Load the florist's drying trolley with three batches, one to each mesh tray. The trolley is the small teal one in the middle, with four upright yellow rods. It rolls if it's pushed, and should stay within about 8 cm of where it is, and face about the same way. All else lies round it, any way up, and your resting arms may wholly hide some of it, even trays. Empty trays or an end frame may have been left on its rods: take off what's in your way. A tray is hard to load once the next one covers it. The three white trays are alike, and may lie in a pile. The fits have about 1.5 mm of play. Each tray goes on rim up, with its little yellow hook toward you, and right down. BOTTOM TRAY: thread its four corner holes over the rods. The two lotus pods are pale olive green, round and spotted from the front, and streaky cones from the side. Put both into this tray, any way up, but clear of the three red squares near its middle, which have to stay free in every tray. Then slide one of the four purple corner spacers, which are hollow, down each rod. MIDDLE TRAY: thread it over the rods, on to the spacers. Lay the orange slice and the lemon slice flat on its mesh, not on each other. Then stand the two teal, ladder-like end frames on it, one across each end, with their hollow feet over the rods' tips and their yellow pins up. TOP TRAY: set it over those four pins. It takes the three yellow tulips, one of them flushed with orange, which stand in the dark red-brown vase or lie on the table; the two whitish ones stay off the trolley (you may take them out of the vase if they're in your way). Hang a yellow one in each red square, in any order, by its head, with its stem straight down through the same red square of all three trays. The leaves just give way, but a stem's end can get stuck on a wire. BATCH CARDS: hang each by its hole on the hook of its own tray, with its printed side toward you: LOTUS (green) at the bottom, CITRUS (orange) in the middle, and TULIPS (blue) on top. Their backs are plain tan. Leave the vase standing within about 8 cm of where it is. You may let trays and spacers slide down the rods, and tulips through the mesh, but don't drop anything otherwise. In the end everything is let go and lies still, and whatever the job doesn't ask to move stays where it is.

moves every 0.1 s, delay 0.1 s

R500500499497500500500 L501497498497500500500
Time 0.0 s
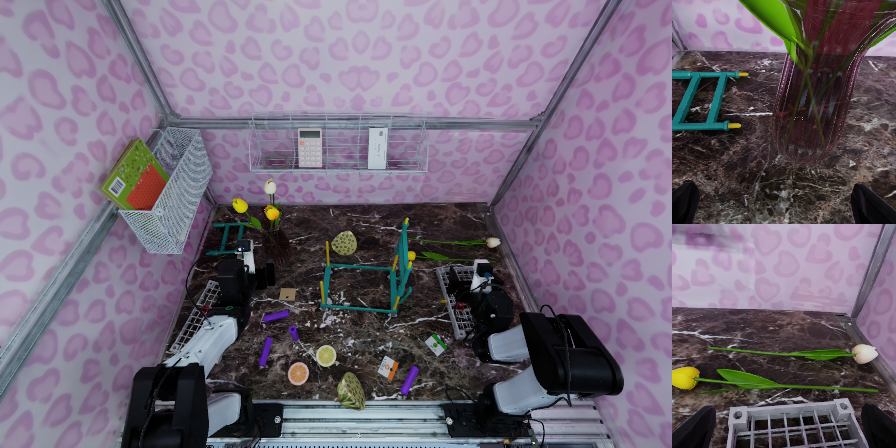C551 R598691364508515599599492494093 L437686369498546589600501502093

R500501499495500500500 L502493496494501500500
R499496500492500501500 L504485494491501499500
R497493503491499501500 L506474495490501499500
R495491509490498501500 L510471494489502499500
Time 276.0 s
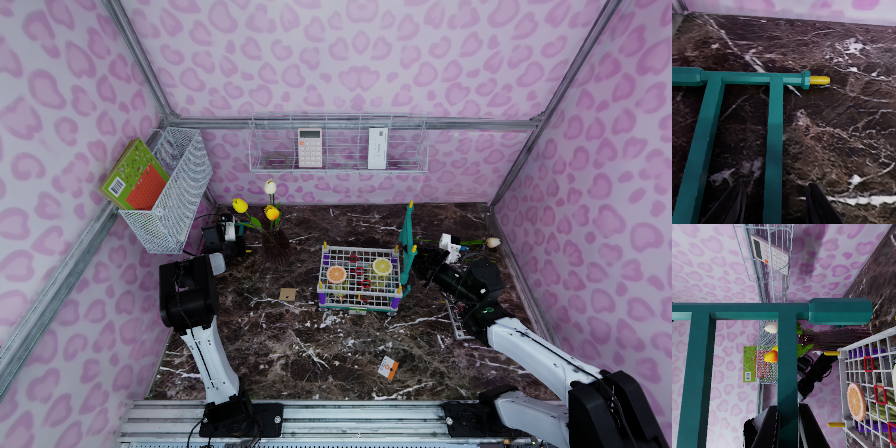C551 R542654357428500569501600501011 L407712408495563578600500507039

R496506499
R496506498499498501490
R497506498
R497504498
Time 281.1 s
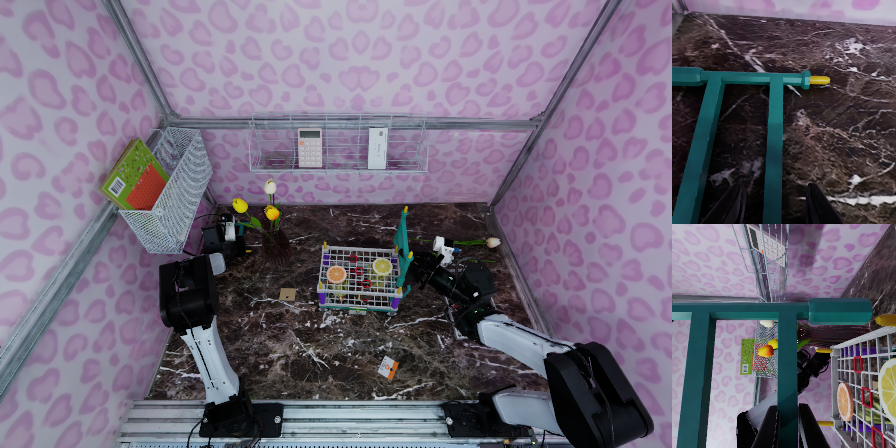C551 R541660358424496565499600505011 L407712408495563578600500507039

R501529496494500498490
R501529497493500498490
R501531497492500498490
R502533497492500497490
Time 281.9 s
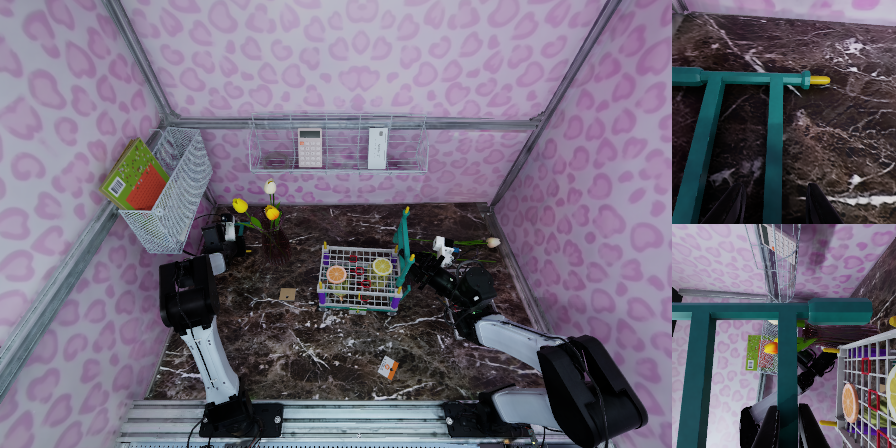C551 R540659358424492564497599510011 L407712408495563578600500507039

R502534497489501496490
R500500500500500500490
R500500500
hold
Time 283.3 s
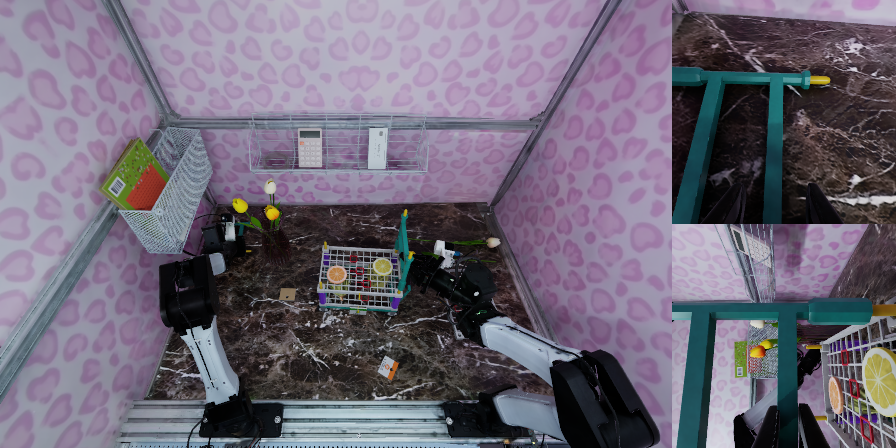C551 R541662357425503566502600497011 L407712408495563578600500507039

R499481499504499502490
R499481499505499502490
R499481499505499502490
R498481498505499502490
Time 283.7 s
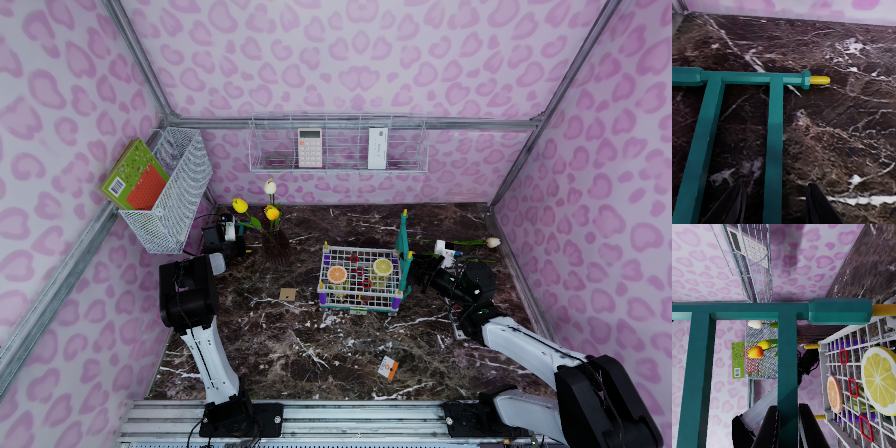C551 R542662357425505566503600496011 L407712408495563578600500507039

R498481499505499502490
R499482499505499502490
R499485499505500502490
R500492500503500502490
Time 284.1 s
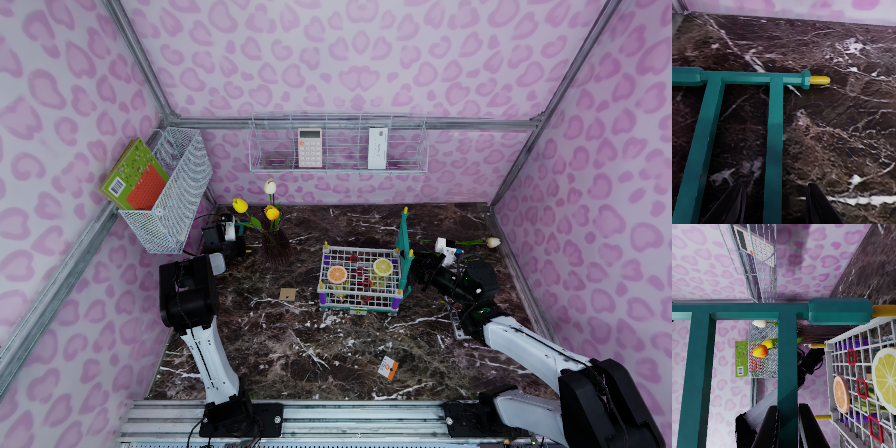C551 R541659357425503566502600498011 L407712408495563578600500507039

R500496500
R500498500
hold
hold
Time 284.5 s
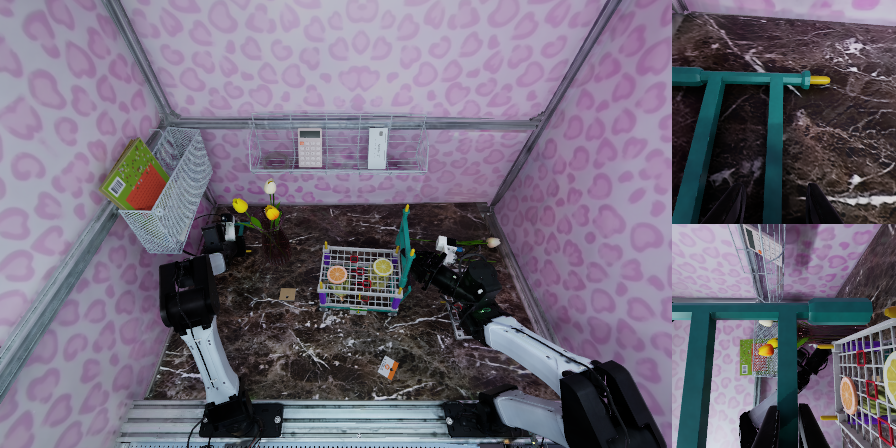C551 R541657357425500566501600501011 L407712408495563578600500507039

R500503501
R500504501
R500504500
R500505500
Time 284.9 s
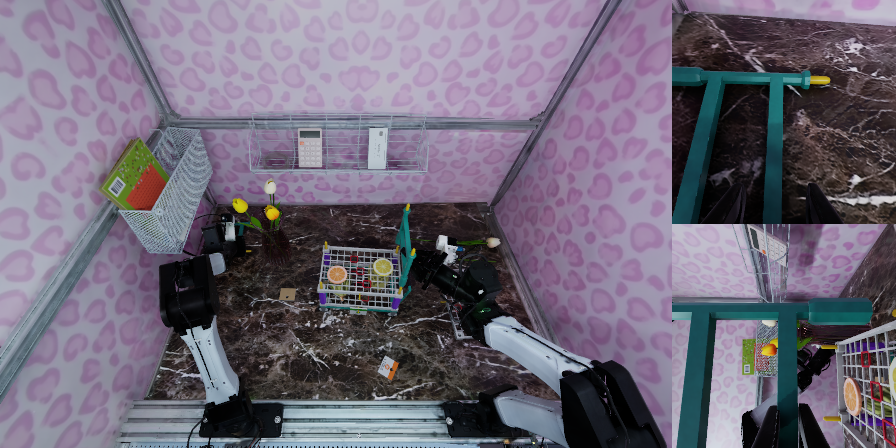C551 R541656357425499566500600502011 L407712408495563578600500507039

R500505500
R500505500
R500505500
R500504500
R500504500
R500503500
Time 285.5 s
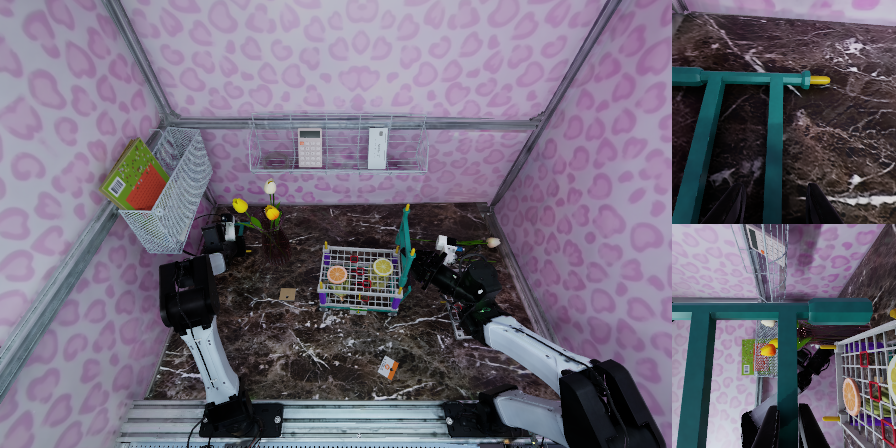C551 R541657357425500566500600501011 L407712408495563578600500507039

R500503500
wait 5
R500503498
R501506497
R501505497500501500490
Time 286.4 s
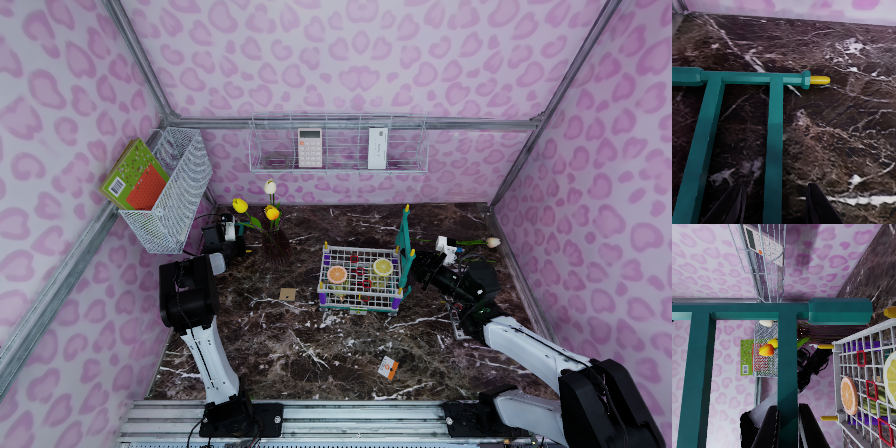C551 R541658357425501566501600500011 L407712408495563578600500507039

R500501498
R500495499
R500495500
R500495500
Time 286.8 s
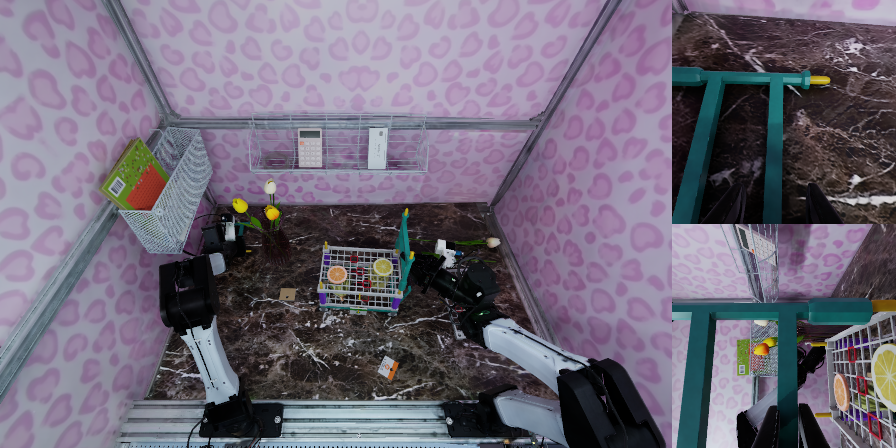C551 R541660356425502566501600499011 L407712408495563578600500507039

R500495500
R501495500
R501495500
R501496500
R501497500
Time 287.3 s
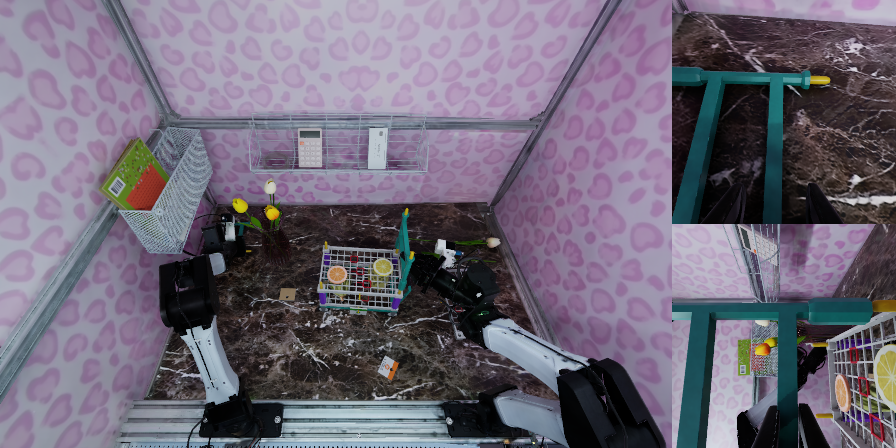C551 R541660356425501566501600499011 L407712408495563578600500507039

R501497500
R500498499
R500498499
hold
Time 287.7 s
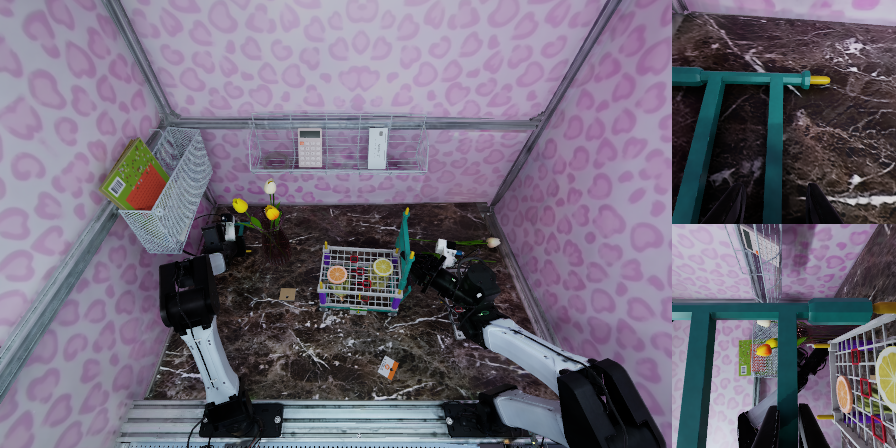C551 R541659356425500566501600500011 L407712408495563578600500507039

hold
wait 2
R500503501
R500505501
R500508502
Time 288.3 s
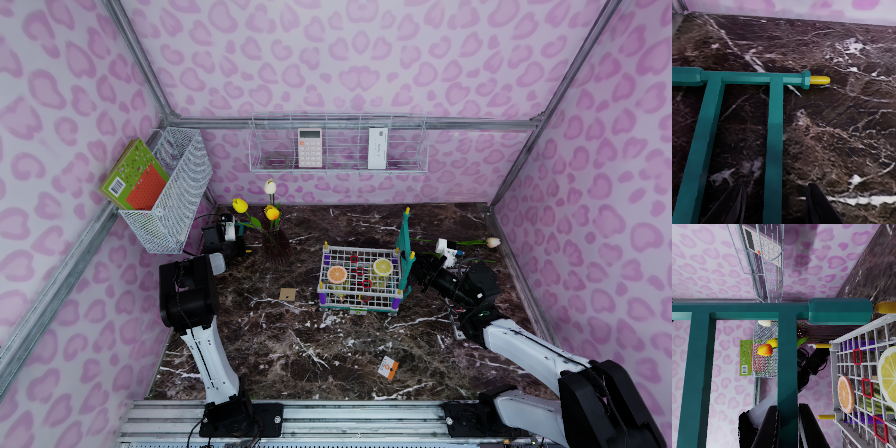C551 R542659356425500566501600501011 L407712408495563578600500507039

R500511502
R499511503
R500511503
R500510503
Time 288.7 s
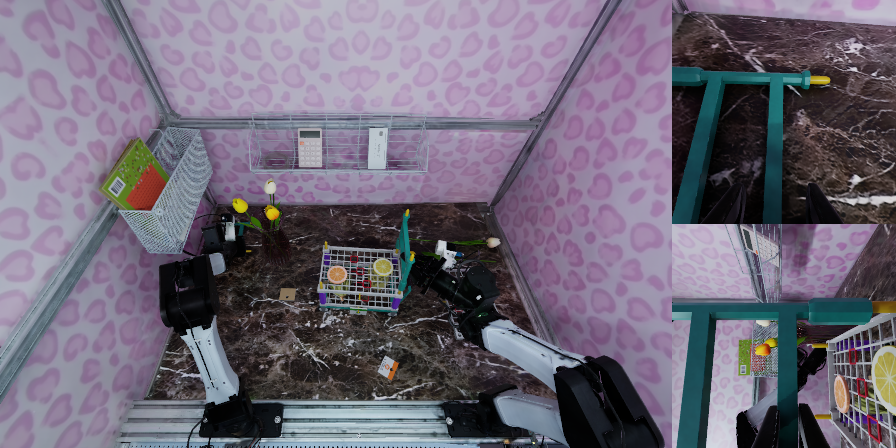C551 R542660356425500566501600501011 L407712408495563578600500507039

R500510503
R500512502498500499490
R500514502
R500516502497500499490
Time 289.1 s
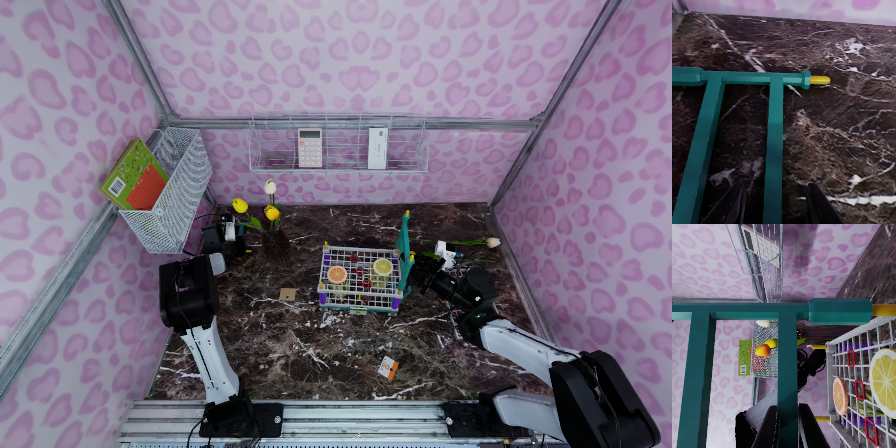C551 R542661356425499567500600502011 L407712408495563578600500507039

R499518502497499499490
R499518501497499499490
R499513501
R499510500
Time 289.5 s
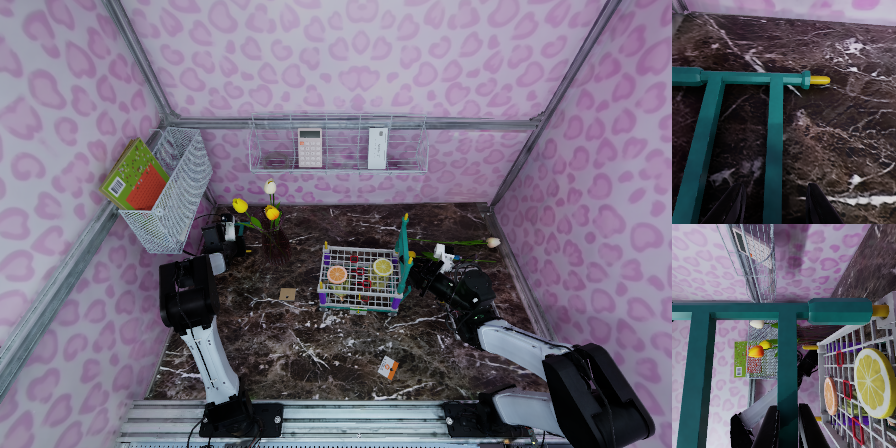C551 R542665356426500567501600500011 L407712408495563578600500507039

R499510500
R499509500
R499508500
R499508500
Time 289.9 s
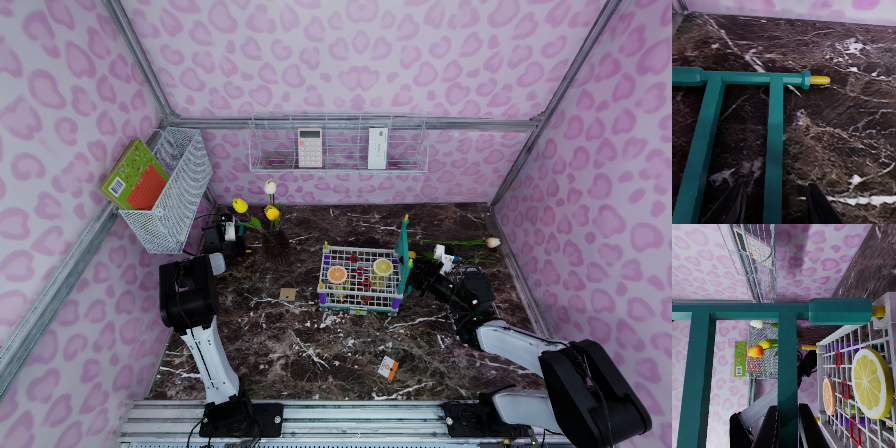C551 R542666356426499567500600501011 L407712408495563578600500507039

R499508500
R499507500
R500504500
hold
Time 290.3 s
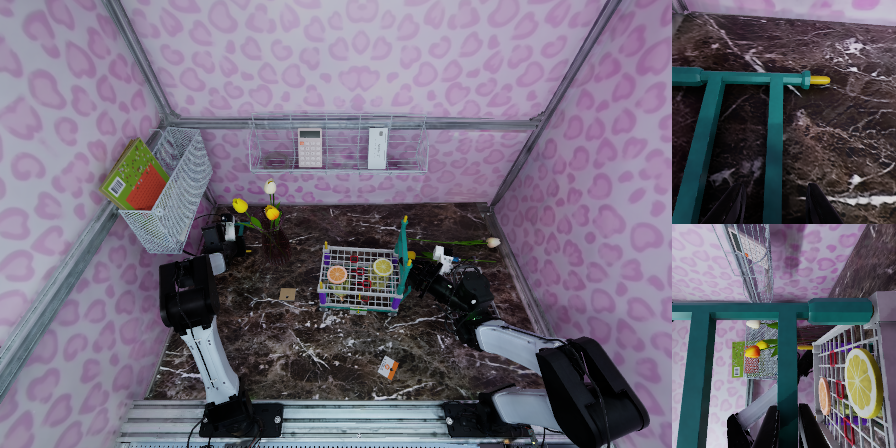C551 R542667356426501567501600500011 L407712408495563578600500507039

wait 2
R499500500500499500517 L500502504
R499500499500499500517 L500503508
R499500499500499500515 L499506515
L499508520
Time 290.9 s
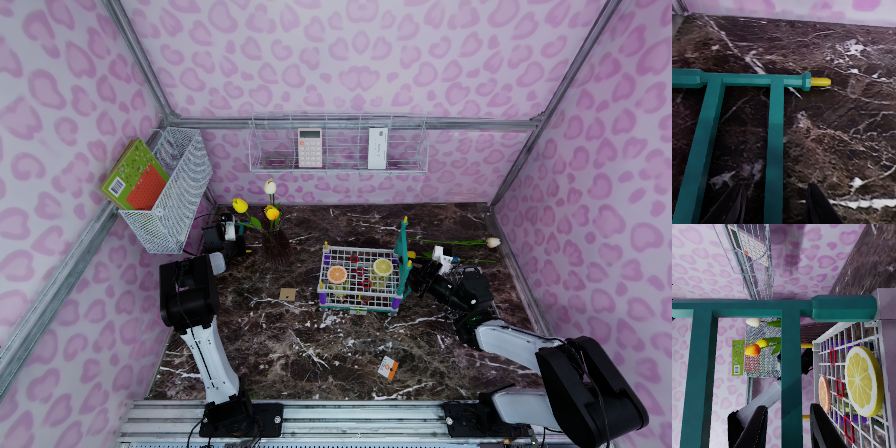C551 R541667356425500566501600500026 L407712409495562578600500507039

R504502497 L499510520500500500500
R507503494499500500500 L499510517
R515503487500500498500 L501511511
R521500483 L502511508
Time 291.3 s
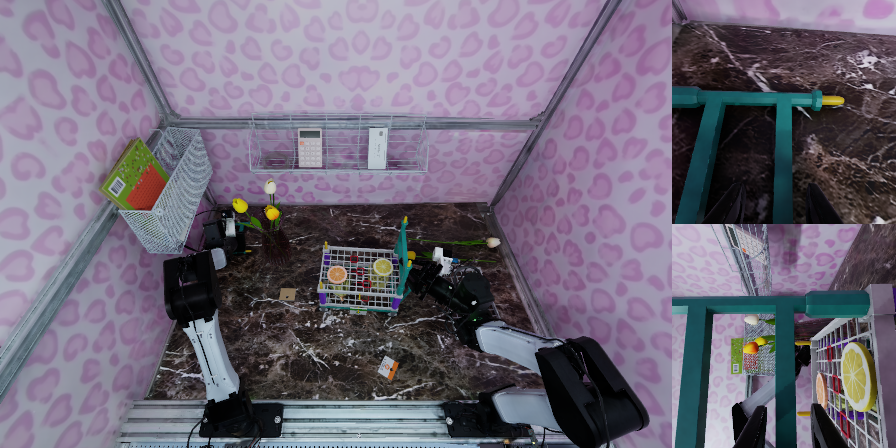C551 R542668355424501565501600499027 L405715415494562579600500507039

R525496485505503494500 L504511504
R526498491508505491500 L504510503
R524504502508507485500 L504506503
R522511510506508481500 L503503503
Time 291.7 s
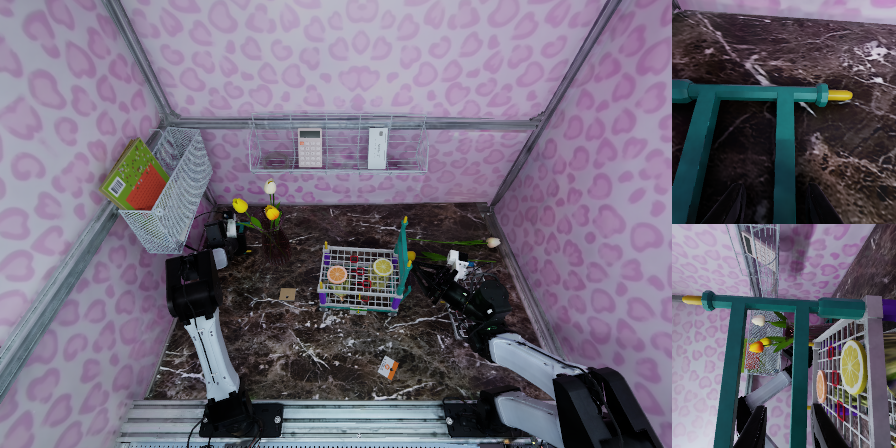C551 R550665351427499569505600507027 L405718415495563577600500507039

R518511517504508477500 L503501504
R517505522505508475500 L503501504
R517497524506507474500 L503501503
R520497523505508472500 L503501504
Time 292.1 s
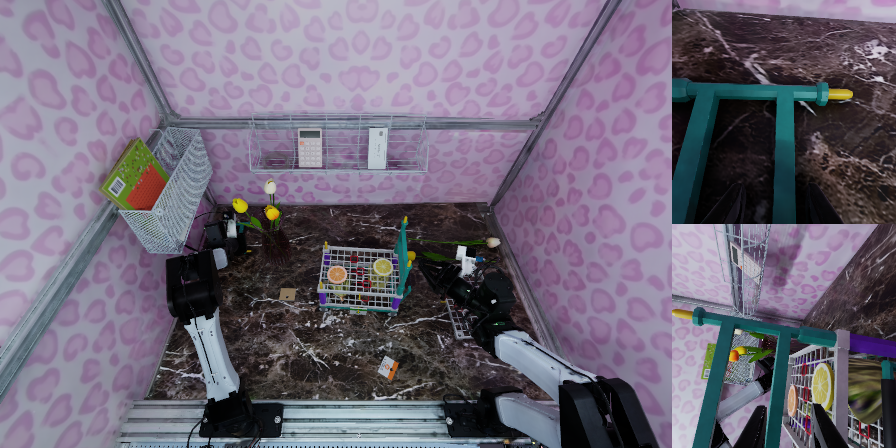C551 R555667356432509573524596512027 L405718415495563577600500507039

R521499519503507471500 L503501503
R522499516502506470500 L502500503
R523499511501505470500 L501499502
R523499508501504470500
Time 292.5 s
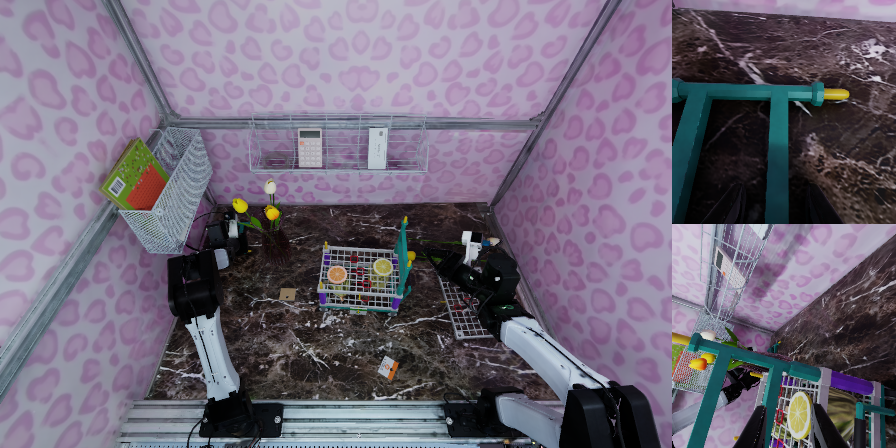C551 R560664362439520577548586516027 L406719416495563578600500507039

R524499502500503470500
R524498499499502469500
R524496494498500469500
R524495491498498469500
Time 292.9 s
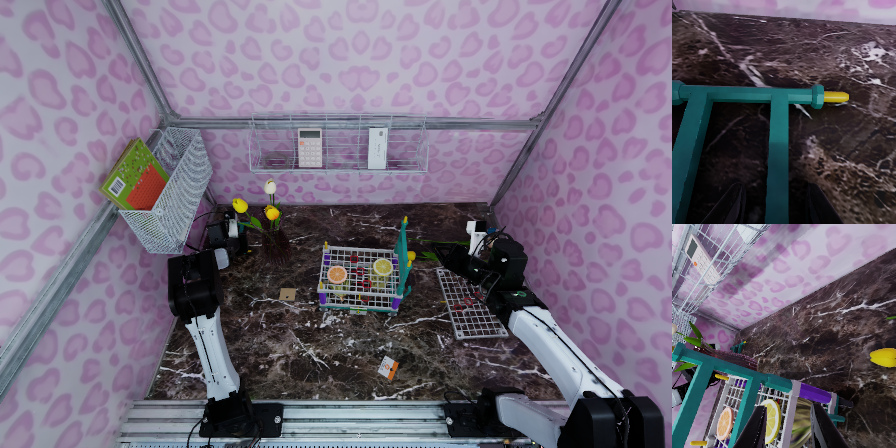C551 R566662365447534578569570517027 L406718416495562578600500507039

R524496484497496469500
R523497479496495469500
R523496473496493470500
R524495468496491471500
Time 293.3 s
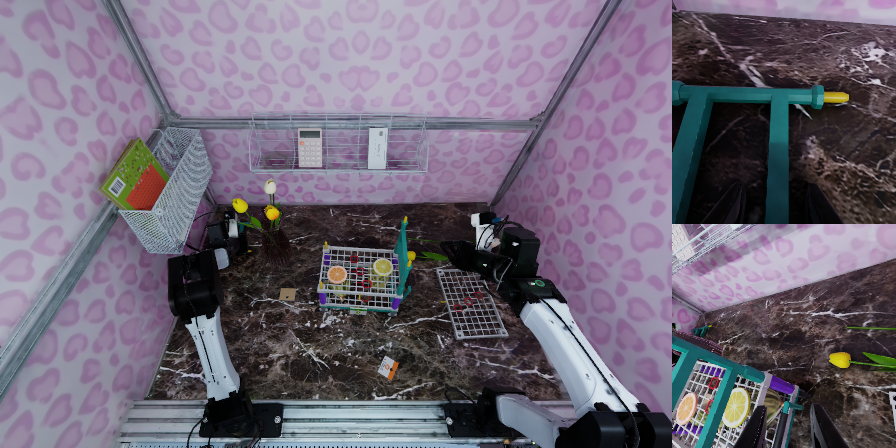C551 R572658363455547576585549520027 L406718416495562578600500507039

R524495463495490472500
R523495458495488473500
R519494454494487474500
R517495453494487476500
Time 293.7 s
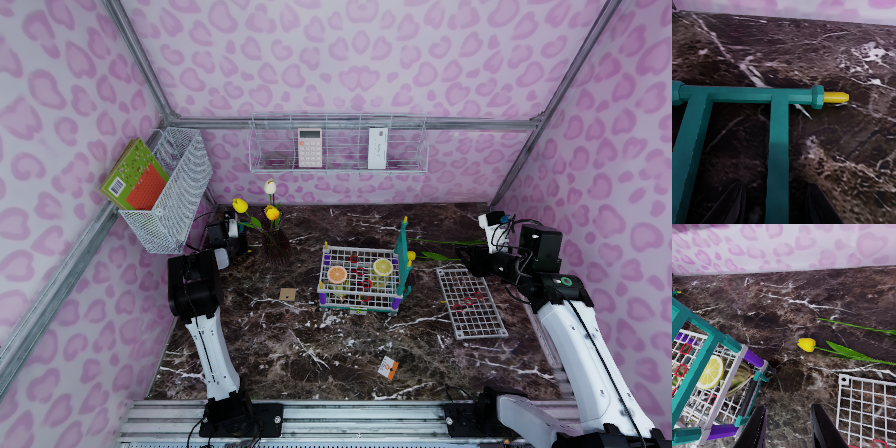C551 R580654355462558572593526528027 L406718416495562578600500507039

R510498460494489482500
R507499464494491485500
R506499468494492488500
R506496471495494489500
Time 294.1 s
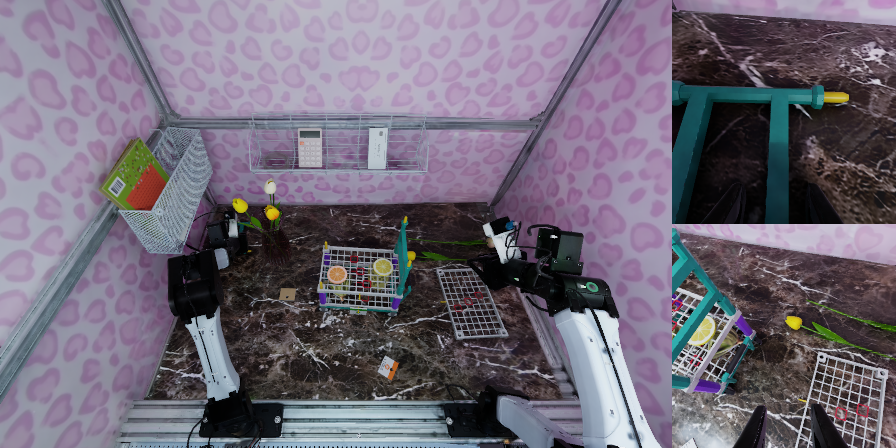C551 R584652346466565567592511537027 L406718416495562578600500507039

R506495474496495491500
R503496478497496493500
R504496481498497495500
R503495484498498496500
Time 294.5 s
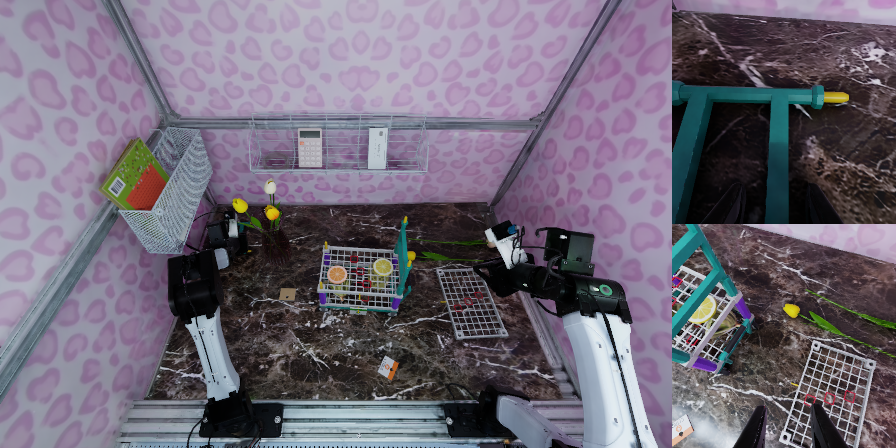C551 R585650342467569565591504541027 L406718416495562578600500507039

R503492485499499496500
R502490486500499496500
R503490486500500497500
R503493487
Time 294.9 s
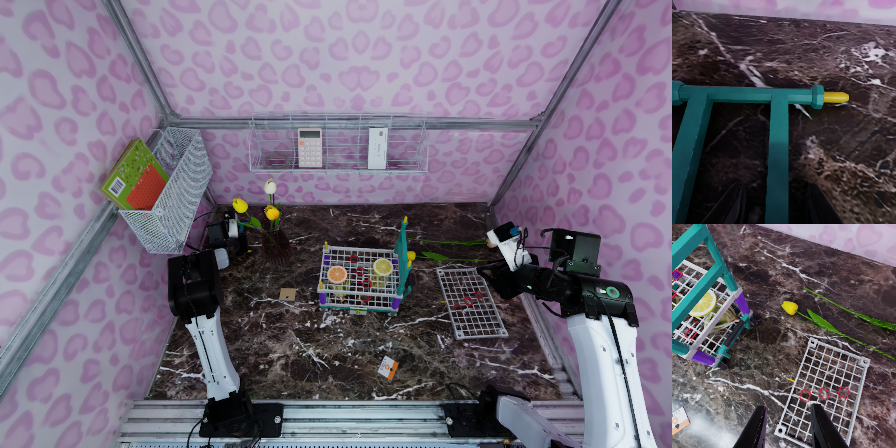C551 R586649340469569565590501543027 L406718416495562578600500507039

R502495489
R500497490
R499498491
R500498491
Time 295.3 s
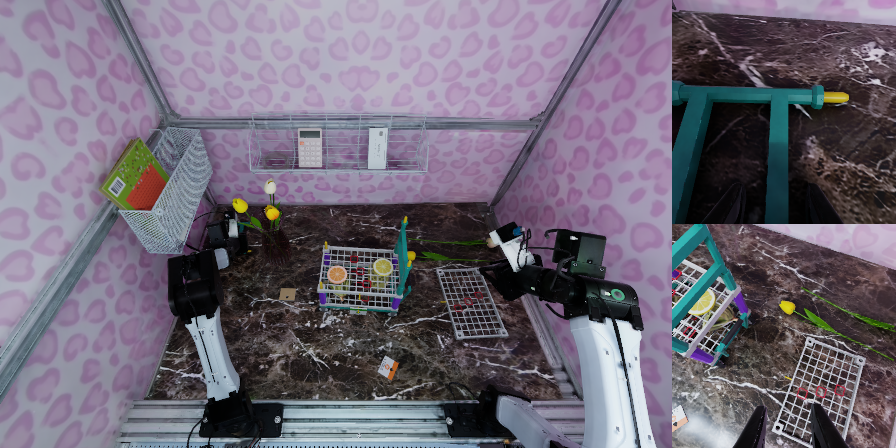C551 R587648339469569565591500543027 L406718416495562578600500507039

R500498491
R500498492
R500498495
R500500497
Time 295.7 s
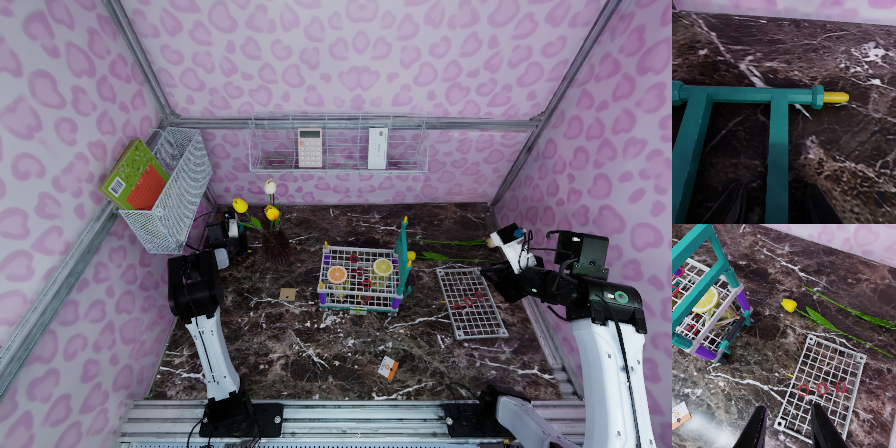C551 R586647337470570565590500543027 L406718416495562578600500507039

hold
hold
hold
hold
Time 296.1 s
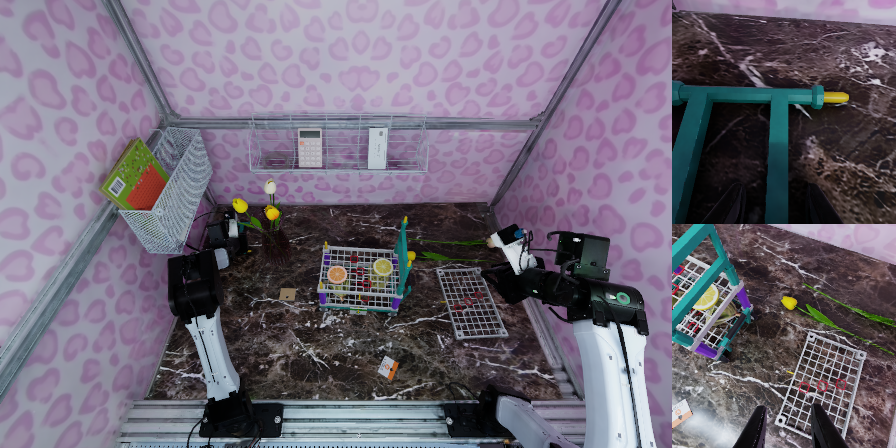C551 R587647337470570564591500542027 L406718416495562578600500507039

L499500500500500500462
L500500500500500500462
L500500500500500500484
L499500500500500500490
